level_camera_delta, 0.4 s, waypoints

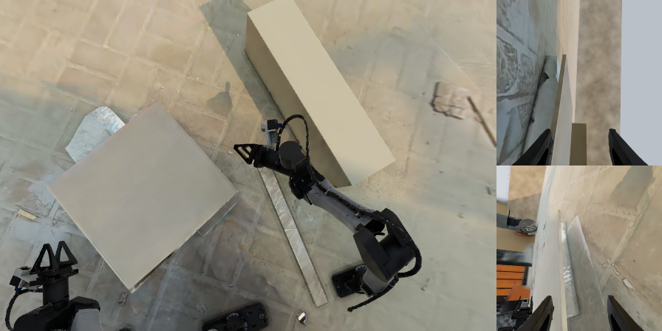R 11 785 180, -85 33 40, 44 88 20, 54. L -511 768 -111, -16 2 99, -5 -100 1, 54. Camera 890, 4 99 16, 100 -4 0

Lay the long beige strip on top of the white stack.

R600520430531511445508 L498480496500500501501
